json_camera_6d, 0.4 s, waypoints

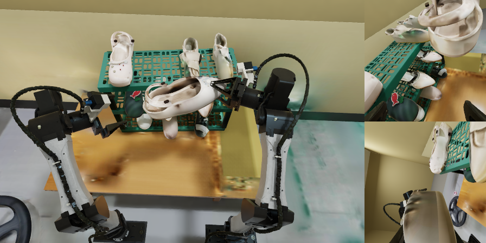R 100 -102 643, -91 -31 27, 15 35 92, 45. L -208 -38 670, 79 -30 53, 45 88 -17, 93. Camera 998, 2 -55 -83
{"right": {"position": [0.100, -0.102, 0.643], "rotation": [0.375, -0.886, 0.272, 0.153, 0.348, 0.925], "gripper": 0.045}, "left": {"position": [-0.208, -0.038, 0.670], "rotation": [0.410, -0.373, -0.832, 0.450, 0.876, -0.171], "gripper": 0.093}}

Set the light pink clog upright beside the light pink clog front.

{"right": {"position": [0.095, -0.124, 0.627], "rotation": [0.585, -0.784, 0.206, 0.185, 0.376, 0.908], "gripper": 0.000}, "left": {"position": [-0.278, -0.056, 0.700], "rotation": [0.422, -0.399, -0.814, 0.557, 0.823, -0.114], "gripper": 0.093}}
